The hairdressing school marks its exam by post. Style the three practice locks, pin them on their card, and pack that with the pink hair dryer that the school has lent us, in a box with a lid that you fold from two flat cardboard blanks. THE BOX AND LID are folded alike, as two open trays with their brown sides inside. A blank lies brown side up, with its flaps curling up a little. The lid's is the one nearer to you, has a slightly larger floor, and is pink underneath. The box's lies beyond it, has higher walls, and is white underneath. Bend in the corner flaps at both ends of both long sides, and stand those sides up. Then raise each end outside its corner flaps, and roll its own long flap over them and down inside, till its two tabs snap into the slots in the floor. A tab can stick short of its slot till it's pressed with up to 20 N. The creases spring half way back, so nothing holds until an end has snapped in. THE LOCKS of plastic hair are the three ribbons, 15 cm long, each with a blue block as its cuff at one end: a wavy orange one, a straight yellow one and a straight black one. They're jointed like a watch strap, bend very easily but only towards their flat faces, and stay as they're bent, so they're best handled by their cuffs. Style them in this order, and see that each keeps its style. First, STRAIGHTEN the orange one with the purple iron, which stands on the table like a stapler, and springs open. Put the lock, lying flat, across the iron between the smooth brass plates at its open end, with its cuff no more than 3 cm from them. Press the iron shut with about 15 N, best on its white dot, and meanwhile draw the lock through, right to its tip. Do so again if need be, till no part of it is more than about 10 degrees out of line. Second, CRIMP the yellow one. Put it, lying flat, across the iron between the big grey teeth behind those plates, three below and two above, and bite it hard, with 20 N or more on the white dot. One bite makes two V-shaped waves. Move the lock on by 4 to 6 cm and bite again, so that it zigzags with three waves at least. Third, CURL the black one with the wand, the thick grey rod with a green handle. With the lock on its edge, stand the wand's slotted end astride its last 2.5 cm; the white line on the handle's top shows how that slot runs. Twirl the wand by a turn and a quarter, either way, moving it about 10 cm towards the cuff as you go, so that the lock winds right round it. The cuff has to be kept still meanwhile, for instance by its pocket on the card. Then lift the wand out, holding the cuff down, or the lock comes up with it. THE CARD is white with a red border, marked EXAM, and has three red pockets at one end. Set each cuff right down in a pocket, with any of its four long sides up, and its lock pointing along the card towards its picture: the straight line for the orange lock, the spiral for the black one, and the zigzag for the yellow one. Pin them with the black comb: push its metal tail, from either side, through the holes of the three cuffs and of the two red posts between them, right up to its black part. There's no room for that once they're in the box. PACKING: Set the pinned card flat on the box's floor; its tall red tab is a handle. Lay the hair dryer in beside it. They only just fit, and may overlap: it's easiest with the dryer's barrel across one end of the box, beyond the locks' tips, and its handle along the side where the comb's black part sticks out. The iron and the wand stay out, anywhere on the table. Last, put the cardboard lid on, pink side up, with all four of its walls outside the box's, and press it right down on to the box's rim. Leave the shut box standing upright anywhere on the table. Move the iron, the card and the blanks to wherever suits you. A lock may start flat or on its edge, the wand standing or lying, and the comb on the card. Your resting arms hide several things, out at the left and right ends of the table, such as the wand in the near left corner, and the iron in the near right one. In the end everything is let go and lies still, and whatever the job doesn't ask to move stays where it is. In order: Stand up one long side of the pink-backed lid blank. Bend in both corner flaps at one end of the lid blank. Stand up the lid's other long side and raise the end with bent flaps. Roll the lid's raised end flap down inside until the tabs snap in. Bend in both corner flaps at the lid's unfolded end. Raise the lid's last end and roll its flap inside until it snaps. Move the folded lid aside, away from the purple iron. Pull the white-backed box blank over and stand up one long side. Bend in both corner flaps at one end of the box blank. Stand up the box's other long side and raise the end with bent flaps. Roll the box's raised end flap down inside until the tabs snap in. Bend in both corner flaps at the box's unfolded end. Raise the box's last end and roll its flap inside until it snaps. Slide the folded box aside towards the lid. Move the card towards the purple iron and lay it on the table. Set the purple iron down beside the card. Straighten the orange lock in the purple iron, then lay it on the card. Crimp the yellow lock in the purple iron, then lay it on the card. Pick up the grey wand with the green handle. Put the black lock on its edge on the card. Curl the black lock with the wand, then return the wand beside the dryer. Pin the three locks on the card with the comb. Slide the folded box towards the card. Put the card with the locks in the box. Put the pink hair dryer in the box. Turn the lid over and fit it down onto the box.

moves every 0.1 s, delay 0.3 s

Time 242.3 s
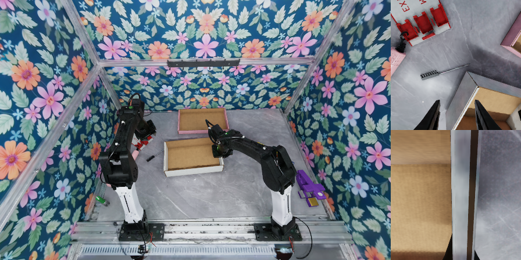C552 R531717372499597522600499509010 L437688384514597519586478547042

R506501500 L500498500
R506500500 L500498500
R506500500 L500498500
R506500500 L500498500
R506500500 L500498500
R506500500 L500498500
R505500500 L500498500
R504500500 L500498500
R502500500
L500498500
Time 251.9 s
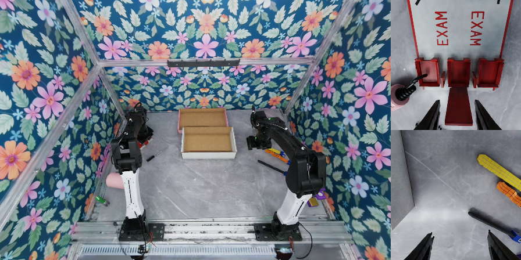C552 R583702369508599510600492501069 L420718397491599506561500579042

R529493481502497505500 L501495500
R528494481502497505500 L501495500
R528494481502496505500 L501494500
R528494480501496505500 L501494500
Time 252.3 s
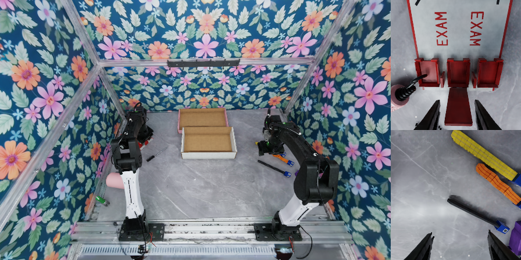C552 R594702361507599508600493501069 L420718397491599506561500579042

R529494480501496505500 L501494500
R529495479501496504500 L501494500
R528496478500496504500 L501494501
R527496477500495504500 L501494500
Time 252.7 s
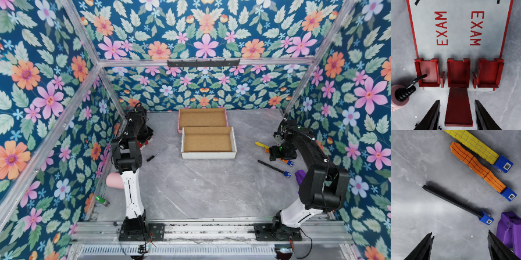C552 R608702353506600506600494501069 L420718397491599506561500579042

R528495477500495504500 L501494500
R516495485501496504500 L501494500
R516495485501496504500 L501494501
R518495484501496504500 L501494500
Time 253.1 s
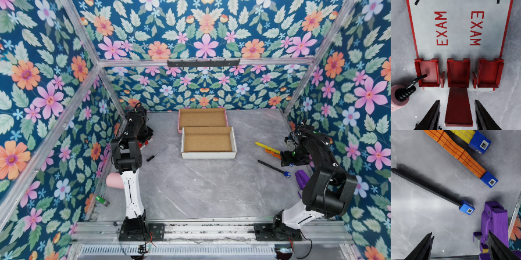C552 R620702345506600502600494502069 L420718397491599506562500579042

R523496481501497504500 L501494501
R518496485501498504500 L501494501
R512497489501497504500 L501494501
R509497492502496504500 L501494501
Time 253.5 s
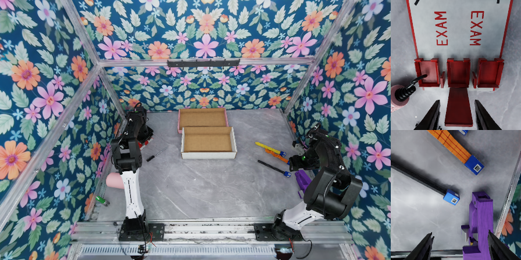C552 R628702340505600500600495504069 L420718397491599506562501579042

R510497493502497504500 L501494501
R510498493502499504500 L501494501
R506498496502499504500 L501494501
R504498499502499504500 L501495500
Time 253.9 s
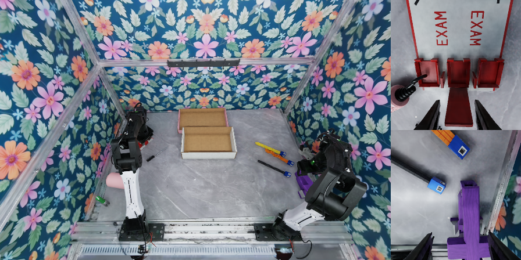C552 R634702334505600499600495506069 L420718397491599506562500579042

R503498501502499504500 L501497500
R504498501502499504500
R505497501502500503500
R505496502502500503500 L501502499
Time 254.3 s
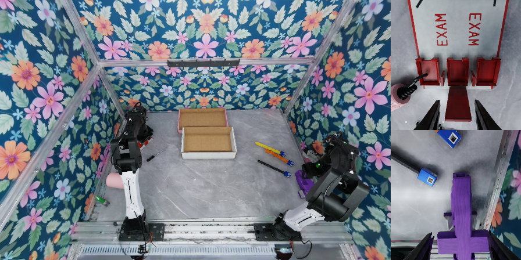C552 R636702332504600498600496507069 L420717397491599508562499579042

R503495504503500503500 L501502499
R501496506503500502500 L501502499
R500496506503501502500 L500502499
R499496506503501502500 L500502499
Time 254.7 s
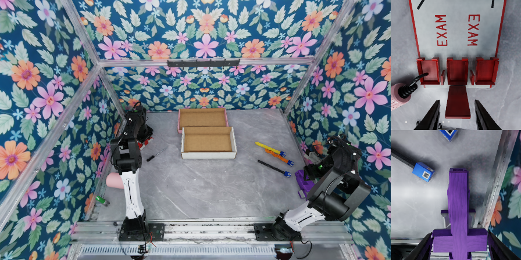C552 R638703330503600497600497508069 L420716397491599508562499579042

R499496506503501502500
R499496507503501502500 L500502499
R499496506503501502500
R499496507503501502500
R499496507503501502500
R499496507503502502500
R499496507503502502500
R499496506503502502500
R499496507503502502500
R499496507503502502500 L500501500500499500460
R499496507503502502500 L500501500500499500460
R499496506503502502500 L500501500500499501474
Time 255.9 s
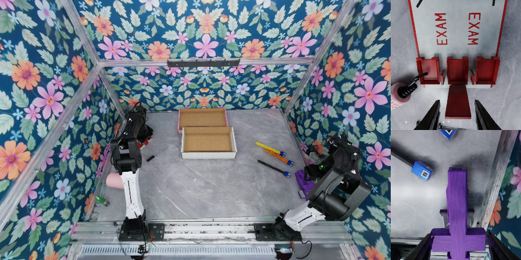C552 R638703330503600497600497508069 L420717397492599507562499578034

R499496506503502502500 L500501500500500501473
R499496506503501502500 L500501500500499500473
R498497506503501503500
R498497506503502503500
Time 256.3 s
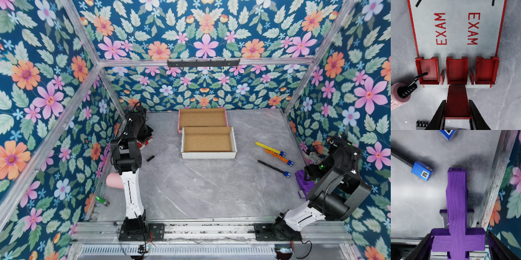C552 R638703330503600497600497508069 L420717397492599508562499578027

R498497505503502503500
R498497505503502503500
R498497505503501502500
R498497506503501502500
R498497506503501502500
R498497506503501502500
R498497506503501502500
R498497506503501502500
R498497505503501502500
R498498503
R498499501
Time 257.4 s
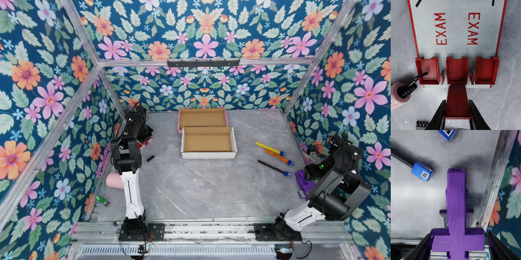C552 R638702331503600498600497508069 L420717397492599508562499579027

hold
hold
hold
hold
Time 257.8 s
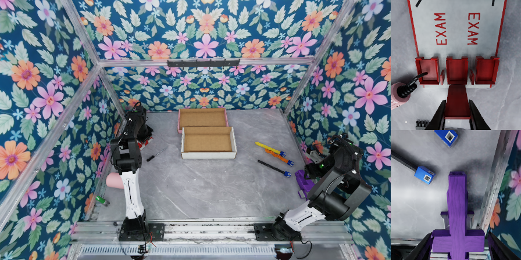C552 R638702332502600500600498508069 L420717397492599508561499579027

hold
hold
R501510500500502500500 L503500503
R501521499500503500500 L507499507
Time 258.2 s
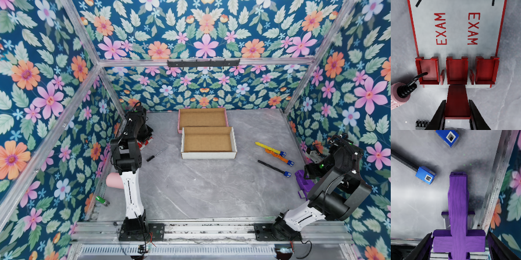C552 R638702332502600500600498508069 L420717397492599508561499579027

R501531498500504500500 L510499510
R500538496499504501500 L511499513
R502534499 L514502514
R503529501 L514504512
R503526502 L514502508499501500490
R501525501 L515500504499502500490
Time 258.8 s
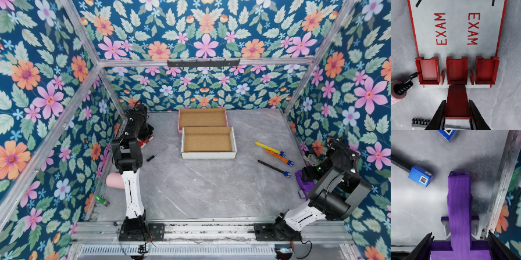C552 R637710330500600498600500505069 L422715400492599509561498579027

R500526500 L518495497499504500490
R500526500 L521491493499505500490
R500526500 L521481491501506500490
R500525500 L519470490502506500490
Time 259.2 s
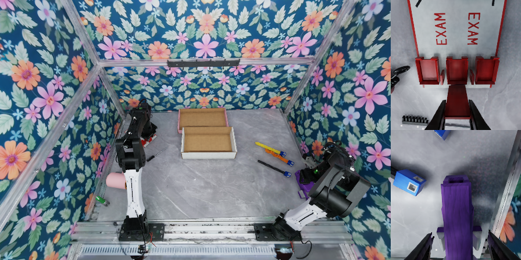C552 R638717331501600499600499504069 L427715401492599508562499578027

R498520498 L513454494506504500490
R497515496 L507444499508503500490
R496511495 L503448501508502500490
R495510494 L504445500508503500490
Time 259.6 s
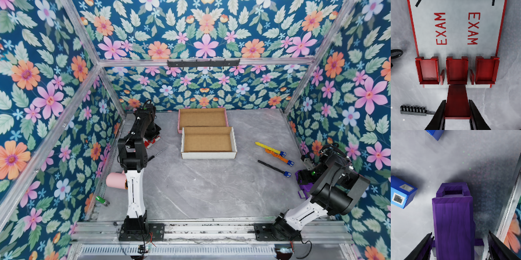C552 R639722332502600502600498504069 L432711398492599507565499576027

R495510493 L505444495508504500490
R495509493 L505455495506503500490
R495509493 L514462485504507500490
R495509493497500501500 L522471476502511500490
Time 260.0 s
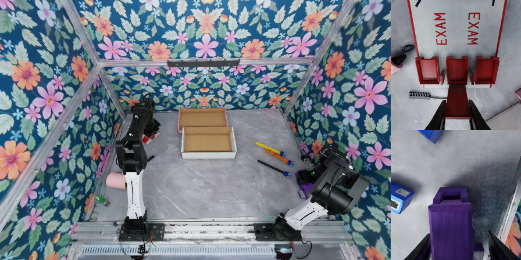C552 R639722332502600502600498504069 L433701398492599512565496576027

R495509493497500501500 L525477471500512500490
R495509493497500501500 L528482469499514500490
R495509493497500501500 L527486471500514500490
R495509493497500501500 L528490468499515500490
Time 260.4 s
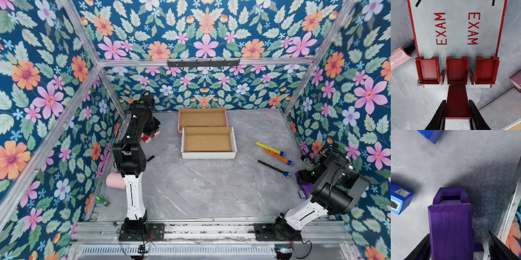C552 R639722332502600502600498504069 L437693390493599511570497572027

R495508493497500501500 L522491478500512500490
R495506493497500501500 L523489480502512499490
R496504494497500501500 L524490477502513499490
R497503495497500501500 L527492469501514499490
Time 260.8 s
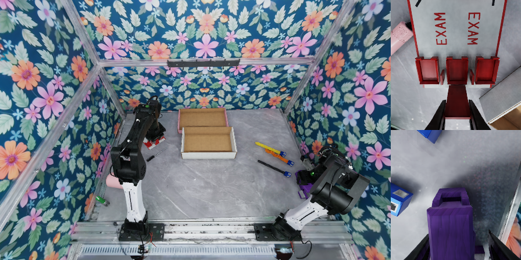C552 R639723332502600502600498503069 L446692378494600507578501562027

R497502495 L523490477502512499490
R497502495 L523490479504512499490
R497502495 L523492477504512499490
R498502495 L527494471503514499490
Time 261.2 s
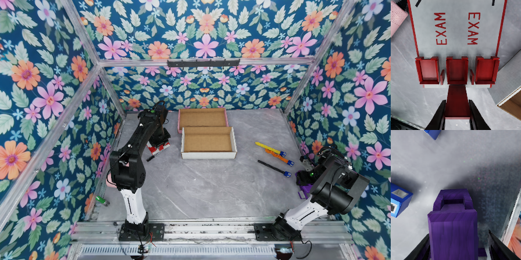C552 R639724332502600502600498503069 L453691369495600506584502553027

R498502495 L523492478504512499490
R497502495 L523491480504512498490
R497502495 L523492478504512498490
R498502495 L527494471503513499490
